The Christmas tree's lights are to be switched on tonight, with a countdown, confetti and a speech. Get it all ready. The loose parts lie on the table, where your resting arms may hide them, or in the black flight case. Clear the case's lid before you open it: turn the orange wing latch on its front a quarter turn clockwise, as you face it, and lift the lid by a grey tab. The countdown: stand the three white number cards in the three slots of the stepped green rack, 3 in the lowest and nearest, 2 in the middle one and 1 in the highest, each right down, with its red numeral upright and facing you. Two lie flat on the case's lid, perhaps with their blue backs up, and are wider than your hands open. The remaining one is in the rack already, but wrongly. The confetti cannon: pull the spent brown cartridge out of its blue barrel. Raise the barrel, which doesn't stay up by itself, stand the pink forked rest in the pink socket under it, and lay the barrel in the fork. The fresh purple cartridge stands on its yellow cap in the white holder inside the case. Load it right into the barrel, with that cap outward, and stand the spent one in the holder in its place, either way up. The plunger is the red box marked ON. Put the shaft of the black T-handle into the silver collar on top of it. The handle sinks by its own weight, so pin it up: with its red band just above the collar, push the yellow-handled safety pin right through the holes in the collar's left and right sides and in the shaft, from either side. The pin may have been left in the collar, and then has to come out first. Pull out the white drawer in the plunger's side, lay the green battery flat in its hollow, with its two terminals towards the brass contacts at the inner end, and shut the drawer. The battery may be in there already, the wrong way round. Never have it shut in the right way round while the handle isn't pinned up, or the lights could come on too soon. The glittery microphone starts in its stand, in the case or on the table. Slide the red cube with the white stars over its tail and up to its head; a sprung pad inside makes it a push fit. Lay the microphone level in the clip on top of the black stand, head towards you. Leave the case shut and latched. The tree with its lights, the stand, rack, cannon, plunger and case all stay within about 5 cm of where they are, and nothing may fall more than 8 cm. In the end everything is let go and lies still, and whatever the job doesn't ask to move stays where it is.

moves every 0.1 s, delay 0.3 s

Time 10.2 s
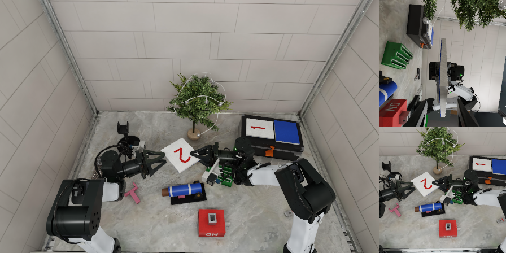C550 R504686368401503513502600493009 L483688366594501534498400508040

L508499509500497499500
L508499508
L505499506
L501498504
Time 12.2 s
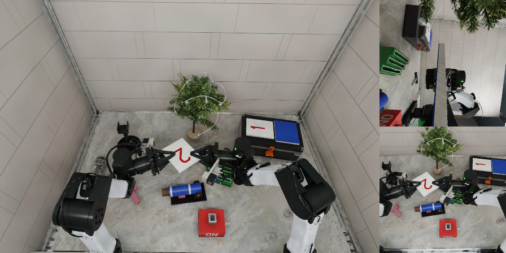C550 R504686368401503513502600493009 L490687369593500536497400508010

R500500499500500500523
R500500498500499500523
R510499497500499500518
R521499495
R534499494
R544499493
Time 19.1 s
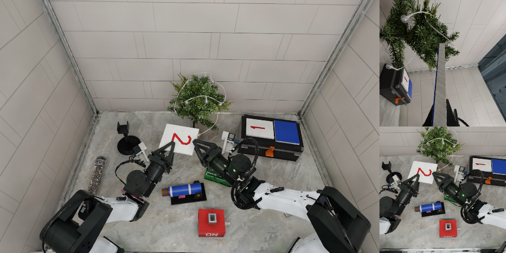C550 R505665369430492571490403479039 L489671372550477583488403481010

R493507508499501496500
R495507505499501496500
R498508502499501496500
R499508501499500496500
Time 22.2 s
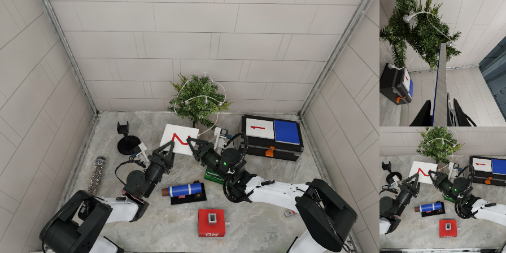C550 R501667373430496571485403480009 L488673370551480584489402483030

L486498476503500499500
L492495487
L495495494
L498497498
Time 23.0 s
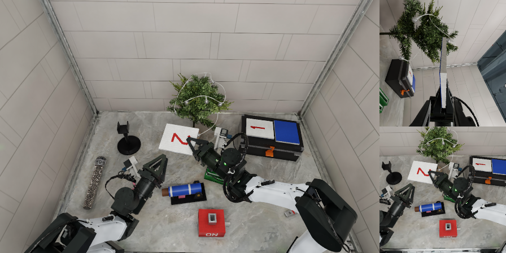C550 R501667373430495571486403480009 L482675360550479584488402482030

hold
hold
hold
hold
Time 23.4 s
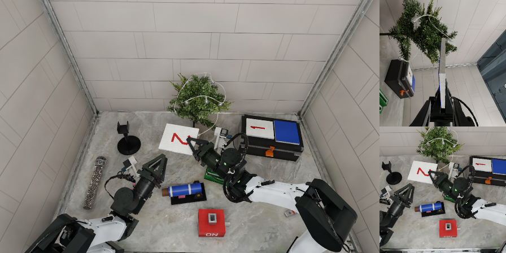C550 R501667373430495571486403480009 L482675359550478584488402482030

hold
R502504502500500494492 L512506499497505502500
R503507504500500487492 L525512498494509504500
R505506505501500481492 L546520493490517507500
R507500505503499478492 L563524489487522508500
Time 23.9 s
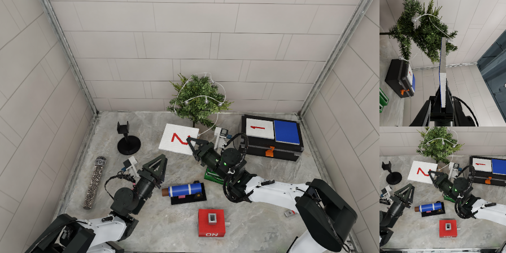C550 R501667373430495571486403480009 L482675359551478583488402482030

R512491503505498477492 L571524484486525509500
R514486501506497476492 L572525479486526510500
R516486498506496474492 L562522477487523509500
R517489496505495473492 L554520477489520508500
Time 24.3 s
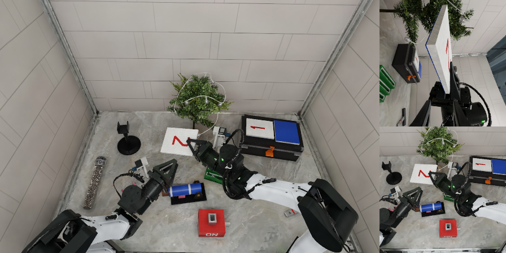C550 R501671374430507571471406481009 L495680356565489575492401492030

R520493493504494471492 L539514481492514505500
R523496491504493470492 L530509486494510503500
R525497487504491469492 L518504493496506501500
R526498484503489469492 L512499498497503500500
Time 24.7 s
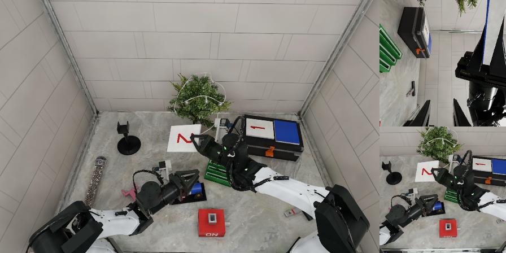C550 R505667375431520570452416476009 L513686347582502558501400503030

R528500480502486467492 L508497500
R530502477502484465492 L507497501
R533506473501480462492 L507496500
R535509470500477460492 L507495501
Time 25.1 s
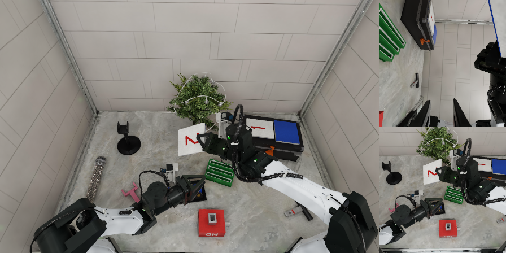C550 R511666374435539565431435469009 L517689344585507552504400506030

R536511470500472460492 L505496501
R536516472499469460492 L502499501
R534526478497466460492
R532534482495464461492
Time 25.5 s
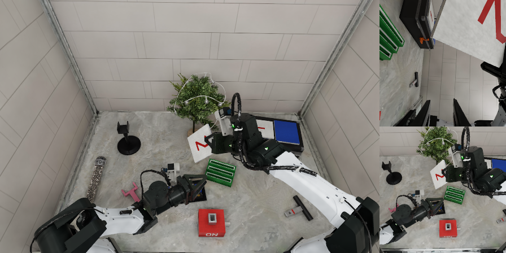C550 R519664369441558555420462454009 L519688344585506552503400507030

R530538488495461464492
R529537492496459467492
R524540499497459473492
R520543505497460477492
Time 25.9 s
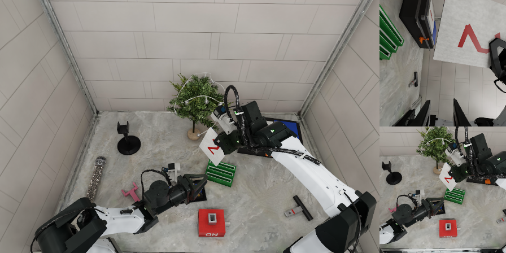C550 R528670369451578539429490431009 L519688344585507552503400508030

R514545504496469484492
R510543503495478489492
R506532495495487495492
R504524491495492497492
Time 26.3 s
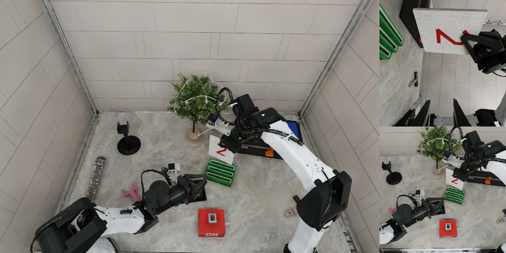C550 R534683375462590523455504411009 L519688344585507552503400508030

R504521489495495499492
R503519489495497499492
R503517489495498500492
R503513489495498500492
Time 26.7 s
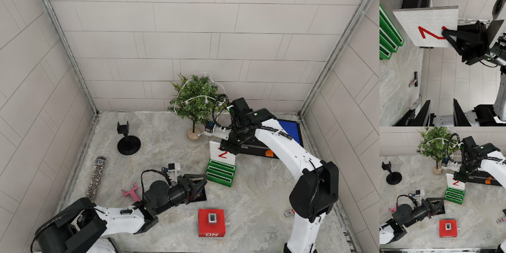C550 R535691376464591519464505407009 L519688344585507552503400508030

R503510489495498500492
R503508489495498500492
R503509489495499500492
R504510488494499500492
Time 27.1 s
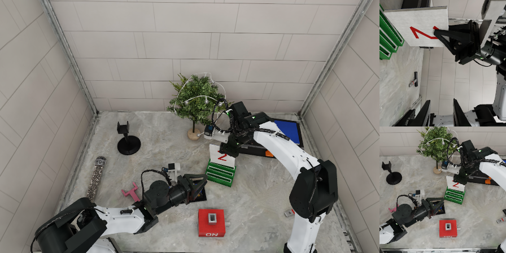C550 R535695376464592518465505406009 L519688344585507552503400508030

R504510488494499500492
R504509488494499500492
R504511487494499500492
R504512486494499500492
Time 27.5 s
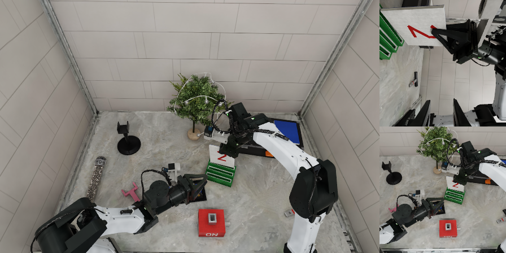C550 R535696376464592518465505406009 L519688344585507552503400508030

R504510486494499500492
R504506487494499500492
R503502489495499500492
R504502488495499500492
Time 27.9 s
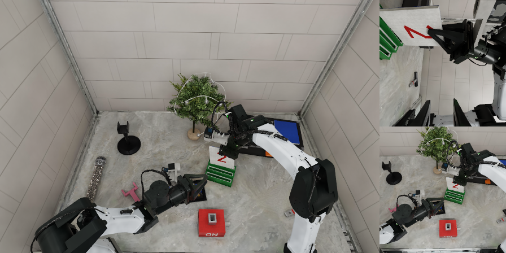C550 R535699376464592517465504406009 L519688344585507552503400508030

R504502488495499500492
R504502488495499500492
R504502488495499500492
R504502489495499499492
R503501491496499499492
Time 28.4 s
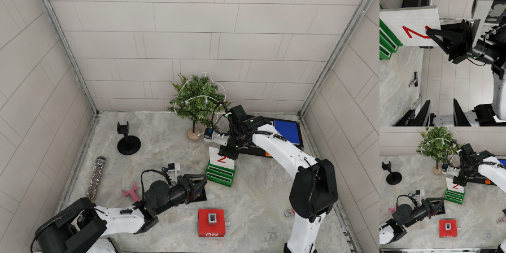C550 R535699375464592517465504406009 L519688344585507552503400508030

R502501492497500499492
R502501493
R503501493
R502500496
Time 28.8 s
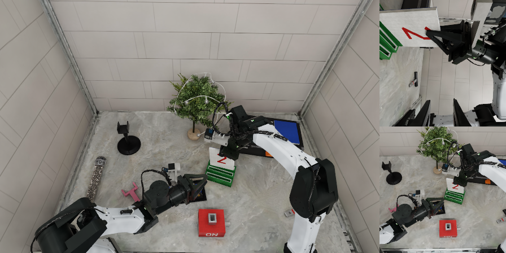C550 R535699375463592516466502406009 L519688344585507552503400508030

R499496502
R496493507504500502492
R496493507504500502492
R497494507504500502492
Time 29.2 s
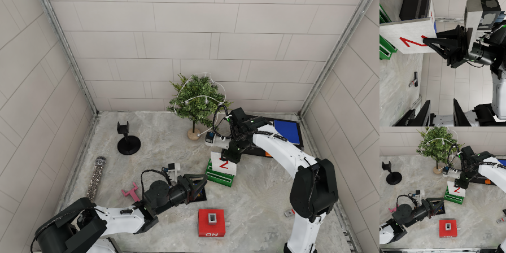C550 R537701371465593510466497406009 L519688344585507552503400508030

R497494507504500501492
R498495505503500501492
R498497504
R500498503
R500498502
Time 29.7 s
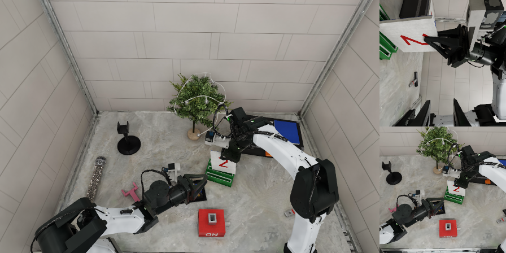C550 R536700372464593512466499406009 L519688344585507552503400508030

R500498502
R499498501
hold
hold
hold
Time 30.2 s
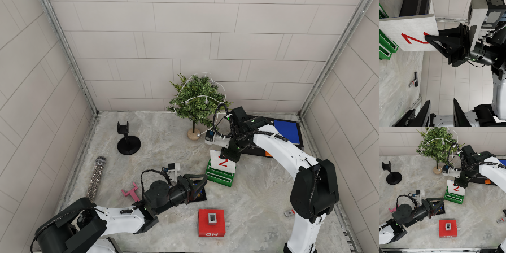C550 R536699373464592513466500406009 L519688344585507552503400508030

hold
R501503499
R500505498
R500505498
R500505498
R501505498
R501505497
R502505497
